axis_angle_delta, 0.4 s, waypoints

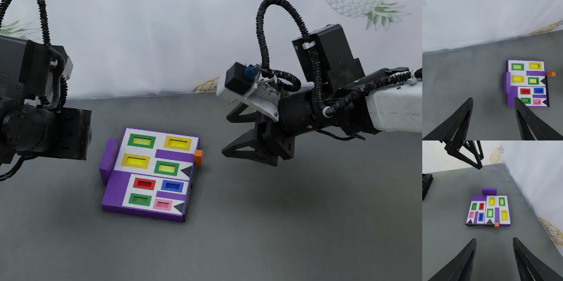R 318 -34 116, 17 80 -57, 98 -21 -1, 59. L 326 212 130, 53 -14 -83, -21 -98 3, 66. Camera -183 35 808, 58 -4 -81, -7 -100 0

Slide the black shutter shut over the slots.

right position: 0.0 0.1 0.1; rotation: -0.36 0.43 -0.83 0.2; gripper: 6.0
left position: -0.2 0.8 -1.0; rotation: 0.75 0.41 0.51 3.6; gripper: 6.7
